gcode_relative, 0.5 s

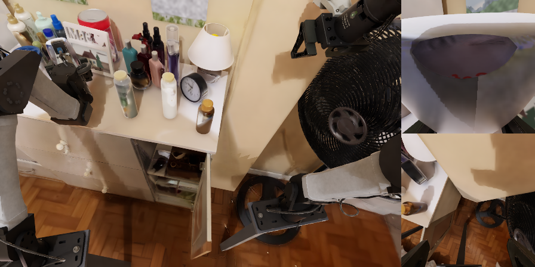R 277 -351 309, 47 1 -88, 2 -100 0, 92. L 561 301 112, 93 37 8, 37 -93 -4, 70. Camera -82 5 557, 55 -18 -82, -18 -98 9

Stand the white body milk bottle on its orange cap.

T2 G91 G1 X-21.6 Y-10.6 Z-15.5 A0.2 B0.4 C0.6 S28.9
